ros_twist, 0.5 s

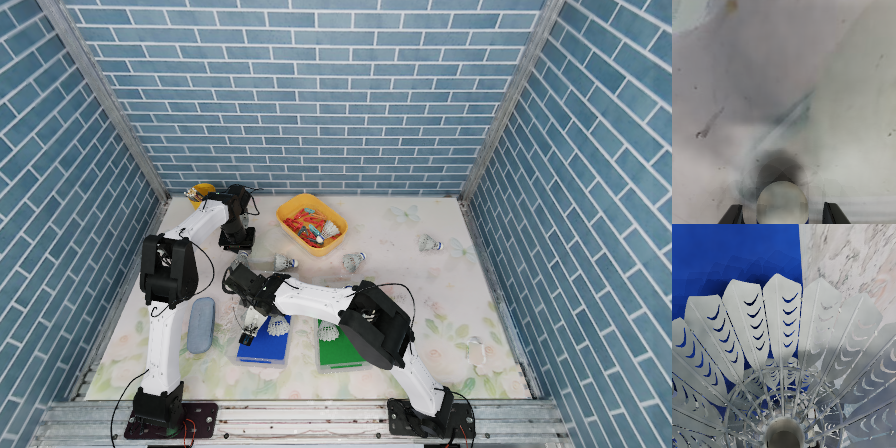R 287 135 63, 44 29 -85, 18 90 40, 18. L 473 223 32, 9 0 -100, 1 -100 0, 37. Camera -121 -67 881, 64 -1 -77, 0 -100 1

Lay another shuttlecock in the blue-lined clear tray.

right_twist: {linear: {x: 0.000, y: -0.001, z: 0.000}, angular: {x: -0.01, y: -0.01, z: 0.01}}
right_gripper: {position: 0.017}
left_twist: {linear: {x: 0.000, y: 0.000, z: 0.000}, angular: {x: 0.00, y: 0.00, z: -0.01}}
left_gripper: {position: 0.026}
